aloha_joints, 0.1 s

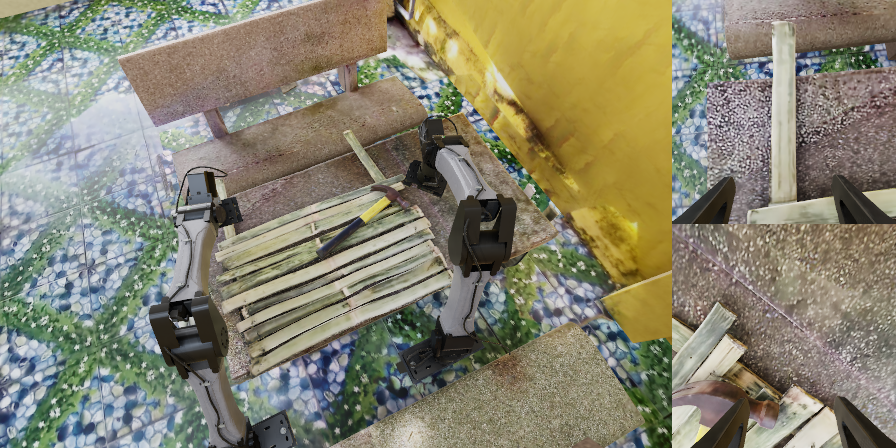R joints -20 117 98 -59 5 27, 409 -421 85, 16 -14 -98, -74 -67 -2, 64. L joints -13 131 115 -43 -3 -8, 558 140 94, 51 -5 -86, -9 -100 0, 72. Camera 17 31 927, 41 -18 -89, -41 -91 0
[-0.232, 2.281, 2.015, -0.756, -0.061, -0.138, 0.78, -0.346, 2.039, 1.711, -1.032, 0.092, 0.471, 0.70]

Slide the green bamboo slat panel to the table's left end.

[-0.232, 2.281, 2.015, -0.756, -0.061, -0.138, 0.79, -0.242, 1.977, 1.682, -1.069, 0.170, 0.736, 0.73]
